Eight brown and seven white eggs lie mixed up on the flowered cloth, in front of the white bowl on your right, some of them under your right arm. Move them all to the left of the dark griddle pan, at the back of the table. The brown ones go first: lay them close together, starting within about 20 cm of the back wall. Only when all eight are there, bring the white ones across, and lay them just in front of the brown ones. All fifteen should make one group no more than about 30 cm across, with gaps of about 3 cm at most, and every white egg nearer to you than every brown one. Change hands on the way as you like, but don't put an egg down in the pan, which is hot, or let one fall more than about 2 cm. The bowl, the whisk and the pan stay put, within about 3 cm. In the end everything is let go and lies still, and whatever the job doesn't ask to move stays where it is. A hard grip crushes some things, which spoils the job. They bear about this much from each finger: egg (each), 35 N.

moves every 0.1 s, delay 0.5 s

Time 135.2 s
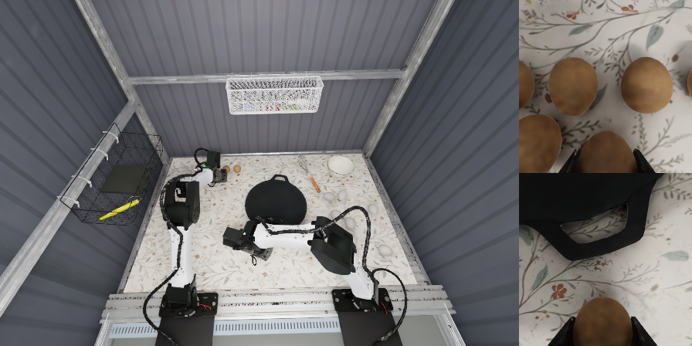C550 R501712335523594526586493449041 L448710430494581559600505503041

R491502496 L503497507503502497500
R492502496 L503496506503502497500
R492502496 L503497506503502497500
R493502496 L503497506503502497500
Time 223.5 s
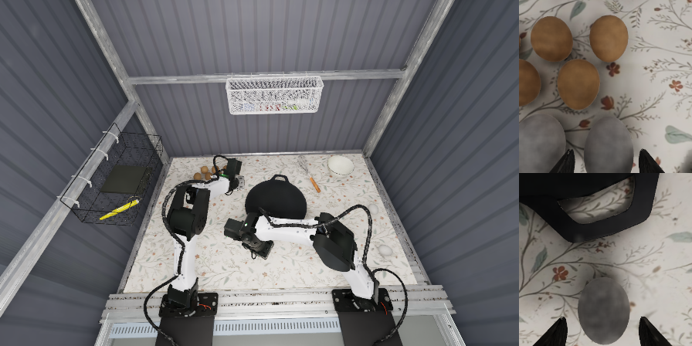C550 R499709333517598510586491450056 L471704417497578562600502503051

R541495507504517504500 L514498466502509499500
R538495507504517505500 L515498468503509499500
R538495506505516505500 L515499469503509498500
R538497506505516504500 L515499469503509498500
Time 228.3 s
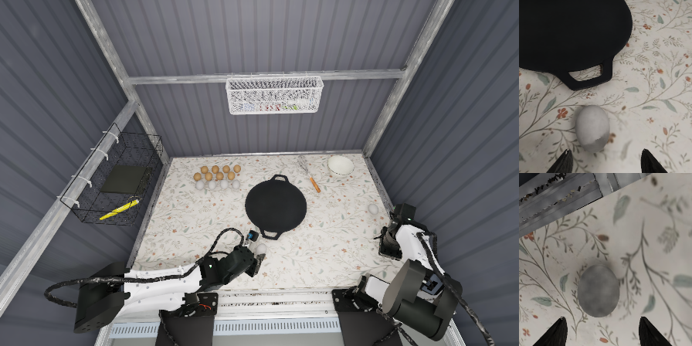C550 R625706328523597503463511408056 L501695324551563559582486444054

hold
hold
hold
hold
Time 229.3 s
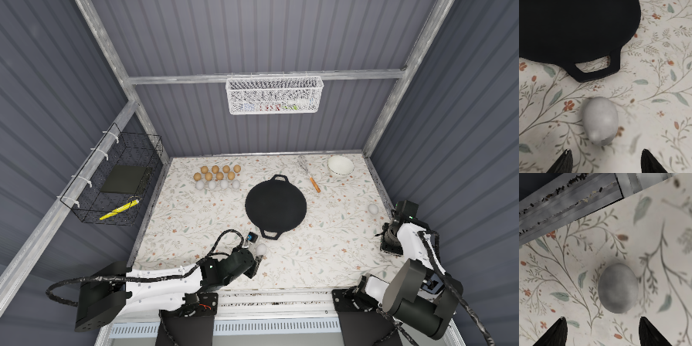C550 R627703332525597508465516408056 L499698323547565559583490445054

R502514498493500504500 L521503517498500502500
R501510498495500503500 L516501512498500501500
R500505497497500502500 L511497508
R499503496497500502500 L510495506
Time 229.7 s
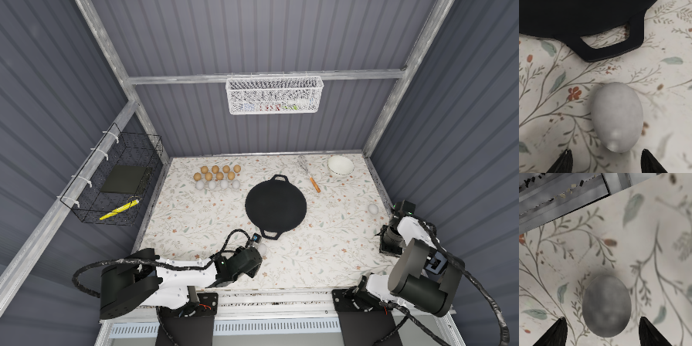C550 R627711330517598495465501406056 L499710326534576555585501447054

R498501496 L508495505
R497501495 L507495504
R496502495498500501495 L507495504499501498495
R496502494497500501495 L507494504499501498495
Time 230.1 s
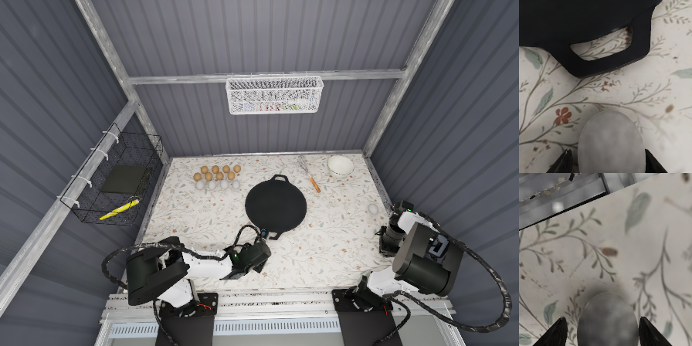C550 R628716331513598488465493407056 L503714330528580554585505448054

R496502494497500501494 L506496503499501498494
R496502494497500501494 L503498501499501499494
R496502495498500501494 L501501499499501500494
R497502496498500501494 L500501500500500500494
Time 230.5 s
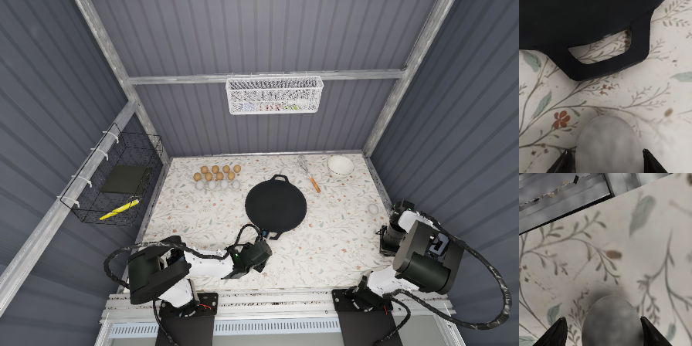C550 R629716331513598488465493407055 L503713331528580554585505448053

R498502496499501501494 L500500500500500500494
R498502496499501501494 L499500500500500500494
R498502497499500500494 L500500500500500500495
R498501498499500500495 L500500500500499500495
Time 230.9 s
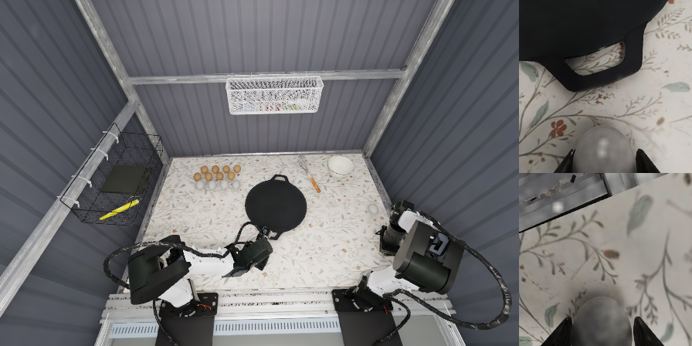C550 R629716331513598487465492407047 L505712332530579553585503448045

R498502497499500500495 L499500501500499500507
R499490497499501500507 L499491501
R499479497 L499483501
R497465498500497500500 L496474504
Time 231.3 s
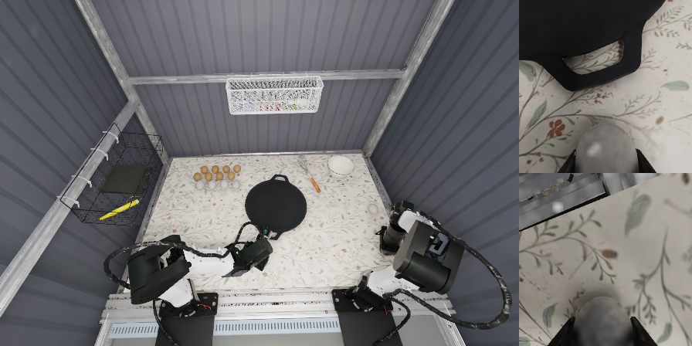C550 R629716330513598487465492407041 L505712331530580553585503447042

R498453504503494499500 L494466508501498499500
R489454507504490498500 L487469514502497499500
R476462506503486499500 L482476516501496500500
R462476504502484500500 L476487518501496500500
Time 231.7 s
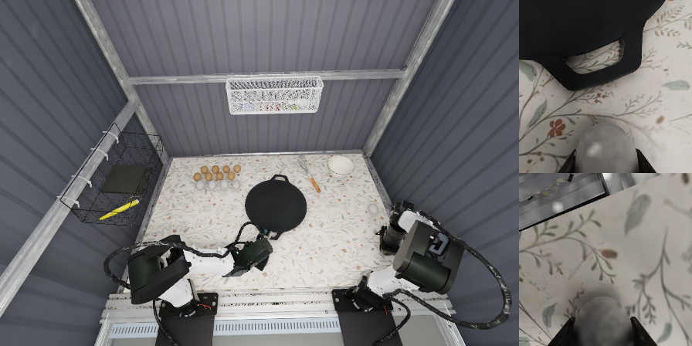C550 R628716330512598486465490407041 L505712331529580552585503447042

R458484503502484501500 L476491519501496500500
R458491503503486501500 L478493521502497499500
R457497500503488501500 L478495520502498499500
R456499500503489501500 L477497520501498499500
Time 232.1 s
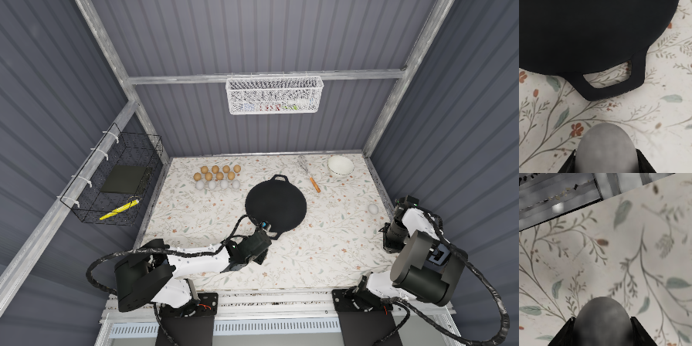C550 R627707329513598487467491406041 L504704334529579554586502450042

R456498502503490501500 L478497520502498498500
R457498503504490501500 L479497520502498498500
R457498502504491502500 L480497520503498498500
R457498502504491502500 L481496521504498497500
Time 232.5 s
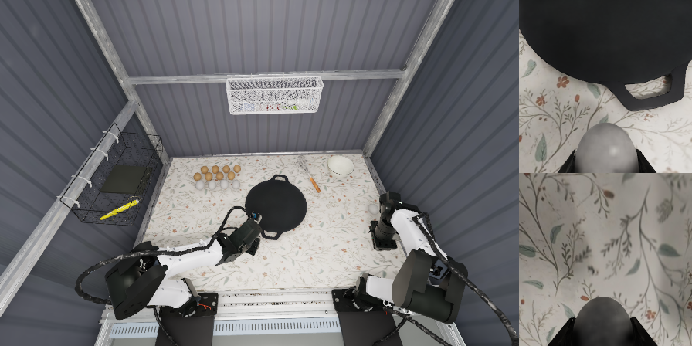C550 R612702331515598490489491401041 L494701343523579556590503457042

R457498503504491502500 L482496522504498497500
R456499503503491502500 L482497523504498497500
R456499503503491502500 L482498523503499498500
R455499504503492502500 L482498524503499498500
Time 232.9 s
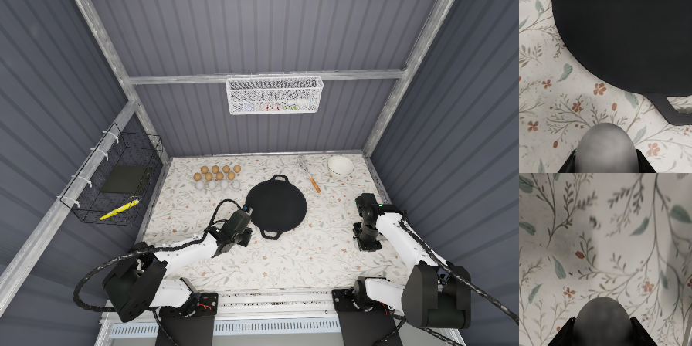C550 R600702331516598493504492400041 L487702350519580556593504463042

R454497507504491503500 L484496526504498498500
R452495510505491504500 L485492529505498497500
R450493512506491505500 L486488532507498497500
R448493512506490505500 L485487534507498497500
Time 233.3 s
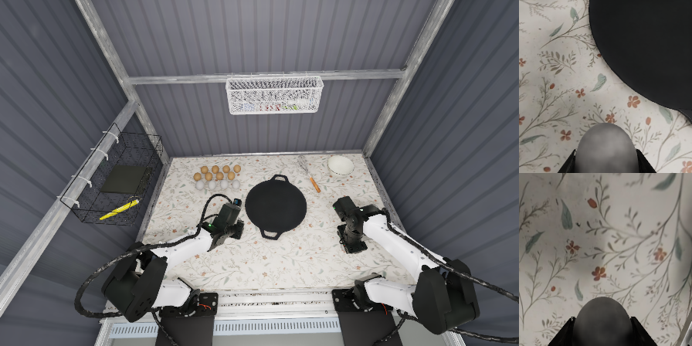C550 R585702331517599497519494402041 L478701357517579558595503469042

R448493511506490505500 L485488533507498497500
R448494511505490505500 L485489533507498498500
R447494510505489505500 L484489532507498498500
R446494510505489506500 L484489533507498498500
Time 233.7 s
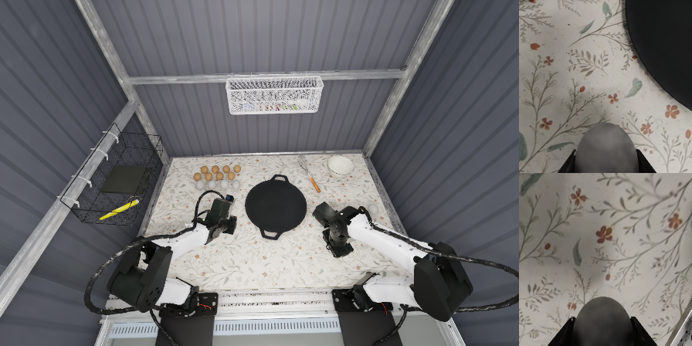C550 R573704329519598497533491406041 L470704363513581557596503474042

R446494509505488506500 L483488533507497498500
R446494509504488506500 L483488533507497498500
R446494508504487505500 L482488533506497498500
R445494507503487505500 L482489533506497498500
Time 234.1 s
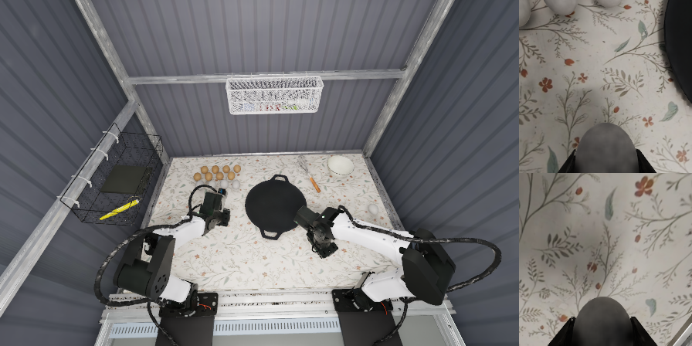C550 R557705331518598502548493412041 L461704372509580559598504481042

R445494506503486505500 L481489533506497498500
R446494506503485505500 L481491532506497499500
R446494505503484505500 L481491532506497499500
R446494505503484504500 L481491532506497499500
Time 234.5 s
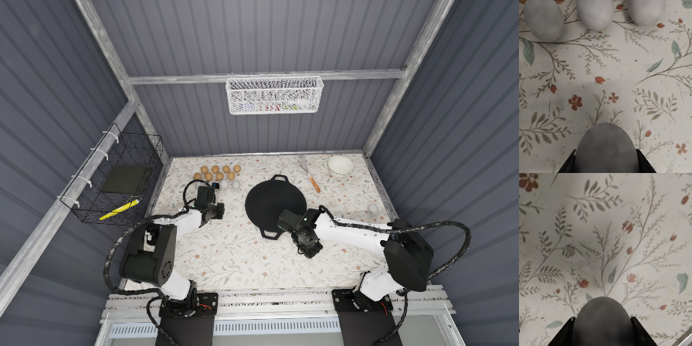C550 R542706332517598506559495419041 L453703380505580560599503487042

R445494505503483504500 L481492533506497499500
R446495504502483503500 L481495532505497499500
R449497503501484501500 L483499531503497499500
R463496502501487501500 L489498523503498499500
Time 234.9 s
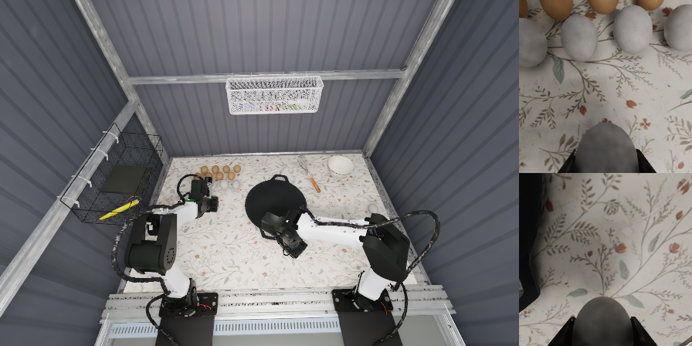C550 R528706332515599508569496428041 L445703388502579561600503493042

R471501501500489499500 L493501519502499499500
R478504500499490498500 L496504514501499499500
R476506501499491498500 L496507515
R478505499500491499500 L497507512501499499500
